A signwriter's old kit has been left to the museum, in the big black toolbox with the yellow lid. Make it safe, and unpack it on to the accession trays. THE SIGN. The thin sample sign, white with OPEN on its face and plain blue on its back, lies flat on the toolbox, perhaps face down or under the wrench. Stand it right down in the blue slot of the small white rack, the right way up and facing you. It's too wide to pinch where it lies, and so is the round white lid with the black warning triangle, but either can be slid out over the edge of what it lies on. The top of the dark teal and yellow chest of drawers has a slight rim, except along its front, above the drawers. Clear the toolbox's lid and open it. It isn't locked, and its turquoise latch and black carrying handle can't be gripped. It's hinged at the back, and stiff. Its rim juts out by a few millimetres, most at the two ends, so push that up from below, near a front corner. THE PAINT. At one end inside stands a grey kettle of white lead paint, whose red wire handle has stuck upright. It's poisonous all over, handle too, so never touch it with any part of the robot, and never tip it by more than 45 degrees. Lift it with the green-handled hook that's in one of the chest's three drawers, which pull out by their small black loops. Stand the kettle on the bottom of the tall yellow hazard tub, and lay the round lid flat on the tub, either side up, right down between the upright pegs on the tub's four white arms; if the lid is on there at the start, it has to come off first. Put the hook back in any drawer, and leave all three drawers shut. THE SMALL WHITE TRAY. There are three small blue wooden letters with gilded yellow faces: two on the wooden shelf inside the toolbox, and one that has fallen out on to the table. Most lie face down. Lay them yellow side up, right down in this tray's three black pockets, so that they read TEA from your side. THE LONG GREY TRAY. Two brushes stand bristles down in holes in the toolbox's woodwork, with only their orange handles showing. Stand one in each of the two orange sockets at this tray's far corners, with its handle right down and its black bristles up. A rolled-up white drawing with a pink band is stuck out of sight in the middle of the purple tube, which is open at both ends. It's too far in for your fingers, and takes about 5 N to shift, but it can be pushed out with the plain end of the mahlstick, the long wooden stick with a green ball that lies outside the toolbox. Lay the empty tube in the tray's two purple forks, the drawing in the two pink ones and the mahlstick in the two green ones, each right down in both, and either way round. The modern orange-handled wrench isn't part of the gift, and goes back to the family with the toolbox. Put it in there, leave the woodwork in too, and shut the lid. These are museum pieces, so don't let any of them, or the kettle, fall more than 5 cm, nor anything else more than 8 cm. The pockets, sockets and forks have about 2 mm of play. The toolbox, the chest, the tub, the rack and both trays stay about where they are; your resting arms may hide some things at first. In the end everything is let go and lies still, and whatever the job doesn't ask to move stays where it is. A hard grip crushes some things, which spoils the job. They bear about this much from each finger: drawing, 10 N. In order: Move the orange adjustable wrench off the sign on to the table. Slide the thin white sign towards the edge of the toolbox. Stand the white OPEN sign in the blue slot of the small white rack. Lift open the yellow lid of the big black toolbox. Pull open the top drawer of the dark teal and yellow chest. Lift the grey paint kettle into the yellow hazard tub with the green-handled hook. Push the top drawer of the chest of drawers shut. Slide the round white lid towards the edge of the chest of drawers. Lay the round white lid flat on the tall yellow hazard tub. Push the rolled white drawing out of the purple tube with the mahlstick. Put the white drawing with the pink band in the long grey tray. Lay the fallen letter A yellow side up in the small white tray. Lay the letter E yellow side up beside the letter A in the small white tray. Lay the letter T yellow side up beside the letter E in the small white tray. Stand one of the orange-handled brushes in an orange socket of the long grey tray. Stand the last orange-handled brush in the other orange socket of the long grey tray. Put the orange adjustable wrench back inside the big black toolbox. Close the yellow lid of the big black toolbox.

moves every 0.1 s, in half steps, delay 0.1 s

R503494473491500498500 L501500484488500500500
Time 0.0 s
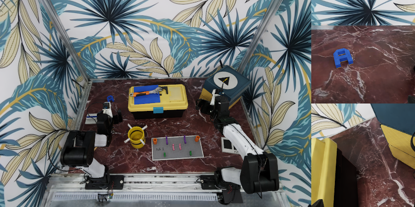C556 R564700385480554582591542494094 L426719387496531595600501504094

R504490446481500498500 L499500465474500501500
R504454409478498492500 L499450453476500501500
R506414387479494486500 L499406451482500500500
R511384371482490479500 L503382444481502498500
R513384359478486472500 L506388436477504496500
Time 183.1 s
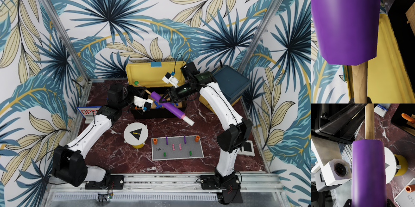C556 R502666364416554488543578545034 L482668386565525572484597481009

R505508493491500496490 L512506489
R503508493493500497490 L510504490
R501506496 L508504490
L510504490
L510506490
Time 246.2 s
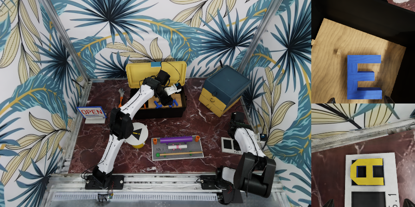C556 R619724332561580500485512402071 L517712395545588518538499408047

L514524509
L512528508
L510530508
L509530506
L509530506
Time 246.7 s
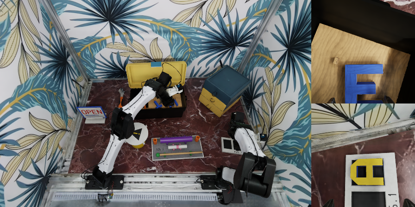C556 R619724332561580500485512402071 L519715396546587519538500408047

L507530505
L507530505
L505526505
L503522504
L501518504
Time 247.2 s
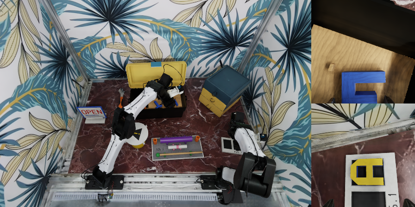C556 R619724332561580500485512402071 L521717397546587519538500408047

L498516502
L498516500
L498516500
L498516500
L498514498
L498514498
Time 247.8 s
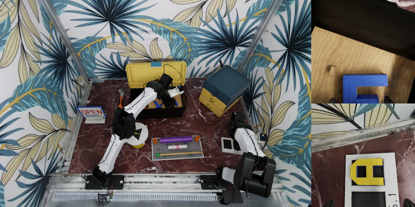C556 R619724332561580500485512402071 L521718397547586520539500408047

L495512497497500505500
L495512495497500505500
L495510495497500505500
L497506495
L497498495
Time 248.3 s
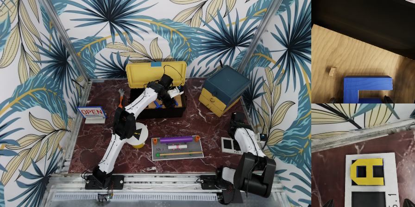C556 R619724332561580500485512402071 L521720398546587520539500408047

L497498495
L497498495
L497496496
L497498496
L497498496
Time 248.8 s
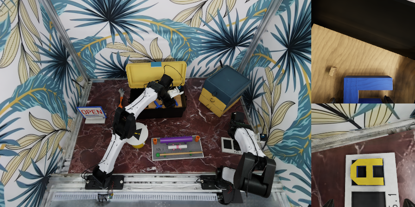C556 R619724332561580500485512402071 L521720398545587520539501408047

L499498496
L499498496
L499498496
L499498496
L501498496
L501498496
L501498496498500500494
L499498496498500500494
L502498500500500500488
L503498504502500498488
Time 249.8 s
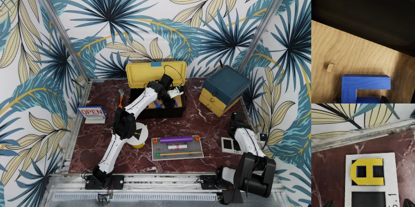C556 R619724332561580500485512402071 L520720397544588519539500408040

L503498505502500498488
L504498507504500497488
L502498508502500498494
L504498507502500498494
L504498507502500498494
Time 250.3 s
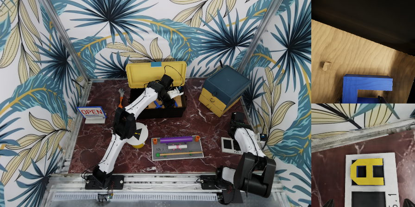C556 R619724332561580501485512402071 L520720396544588518539499408035

L502498508504500497504
L504498507
L502498508
L502498508
L502498508
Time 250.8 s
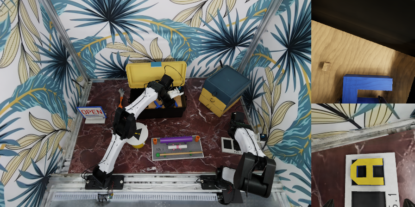C556 R619724332561580501485512402071 L521720396544588518539499408035

L501498506
L501498504
hold
hold
hold
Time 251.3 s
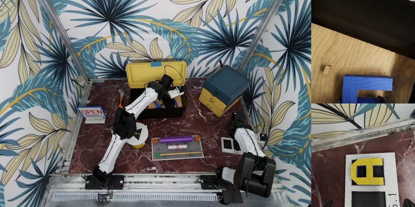C556 R619724332561580501485512402071 L521720397545587518539499408035

R482488512509480504500 L491488494496500503500
R466474523516462507500 L483476487495500505500
R448448535532442506500 L479450486496500503500
R434438538542430504500 L479426488500500500500
R426434539547424499507 L481398475494494489500
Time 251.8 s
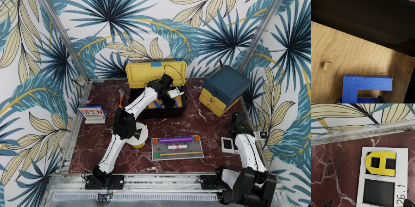C556 R615717336557579521501525403071 L520718396544588517538499408035

R423430544550422494507 L480376463486486478500
R419430547551422490500 L495368444468476463500
R416426549554422485500 L513354432454466452500
R412420548558422482500 L532358422440462445500
R407412547561422480500 L540374415430462445500
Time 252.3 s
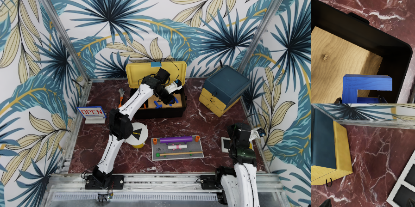C556 R599699342537556574545559433078 L521700389558581510547476415035

R404404541565422477500 L544380412420464446500
R399394536568422472500 L548376411418466445500
R393388527571422470500 L557356415418468445500
R389382518573422469500 L562342410418472445500
R387378506575422467500 L571322406418474447500
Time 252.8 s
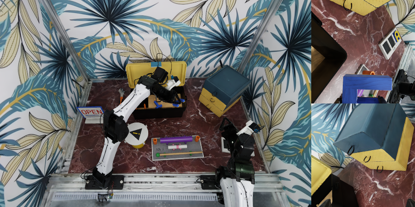C556 R583683346504520598572567483078 L529685376579561491550428452035

R385374494577422466500 L572316398415476450500
R384374480579422464500 L564316402416478456500
R386374468580422464500 L557320405419482461500
R393384462576424462500 L542350422435488470500
R398400461570428464500 L528382435451492477500
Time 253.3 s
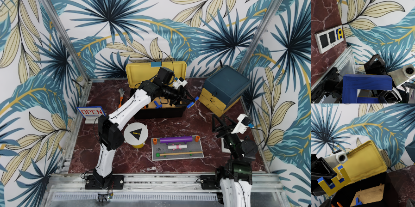C556 R566665345464487592577553537078 L542664360591537481537407496035

R421430471553442471500 L512418459468496484500
R439454479540454478500 L502438477484498489500
R462472481527470484500 L495446487494498491500
R474482481520480490500 L493450487498500492500
R484484479517488493500 L493450487502500491500
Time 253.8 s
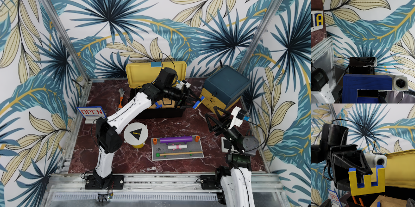C556 R555655344436475573566532568078 L545658356593529478532407514035

R489488484513492495500 L493452487502500491500
R492494489510496498500 L494452489504500491500
R494498491508496498500 L494456489506502491500
R497502495 L496470493505502493500
R498504498 L499488496
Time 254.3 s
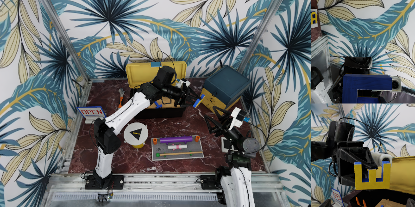C556 R553653342434472569564526572078 L544651354594525478528405513035

R500506500
R500504502 L502510502
R501506504 L502510502
R501504504 L502510502
R501504504 L502510502
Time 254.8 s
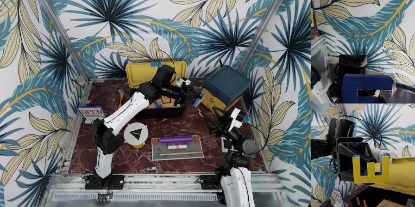C556 R553654342433472569564526572078 L544650354594524478528405513035

R500504502 L502510502
R500502502 L503508504
L501508504
L501508504
L502508502
R492492520502504500500 L502508502
R483484538508506498500 L501508504
R489482537508508498500 L502508502
R491472536510510498500 L502508502
R489460527516508497500 L500508502
R487456519516506497500 L500508502
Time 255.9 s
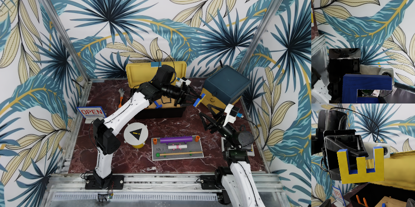C556 R549656349432475569563529572078 L544650354594524478528405513035

R487460519514504499500 L500508502
R490458512516506499500 L500508502
R490454510516504499500 L500508502
R496454503516504499500 L500506502
R498454502516504499500 L500506502
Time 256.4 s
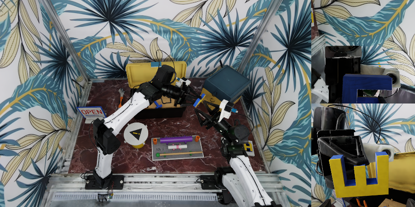C556 R545656353431476569562529572078 L544651354594525477528405513035

R495456503515504501500 L500504502
R491456504515502501500 L500504502
R491458506514502499500
R496458503514504499500
R502456500516504501500
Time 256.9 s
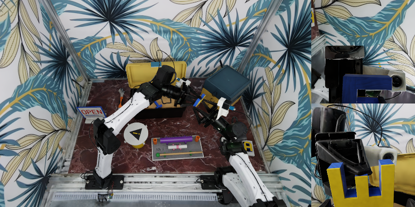C556 R543655355431477568562529573078 L544651354594525477528405513035

R504460497515504501500
R504464497515504501500
R505462493515502501500
R505460493515502501500
R503464493512502500500
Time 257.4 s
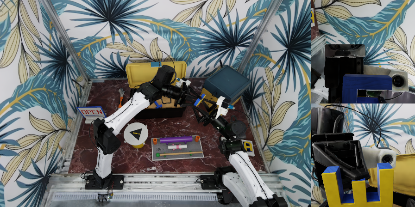C556 R543654355432476569563529572078 L544651354594525477528405513035

R503474493510502500500
R502490498
R502498500
hold
R500506500
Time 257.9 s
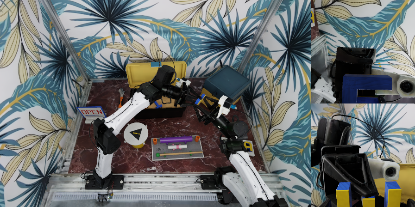C556 R543650355432472568563525573078 L544651354594525477528405513035

R500506500
R500506500
R500506500
R500506502
R500506502
R498506502
R498506500
R503508495498498500500
R506512489496496499500
R506512489
R506514489496496499500
R506520491494496499500
R505522493492496500500
